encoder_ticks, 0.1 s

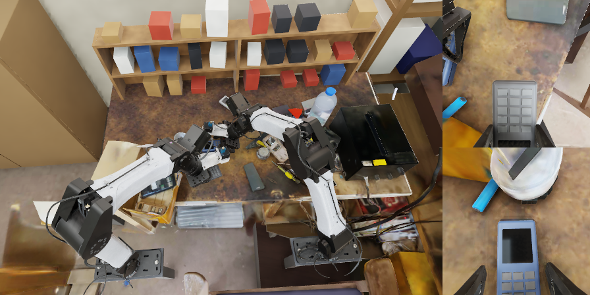R joints 28 132 96 -35 -34 -56, 400 9 31, -2 62 -78, 100 0 -3, 65. L joints -41 95 66 -45 9 29, 250 57 103, 11 -30 -95, -95 -31 -1, 44. Camera -86 19 914, 47 -3 -88, -7 -100 -1
2366,3555,3144,1653,1662,1411,65,1581,3127,2804,1534,2150,2383,44

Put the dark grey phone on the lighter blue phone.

2351,3508,3206,1576,1689,1457,66,1581,3127,2804,1534,2150,2383,33
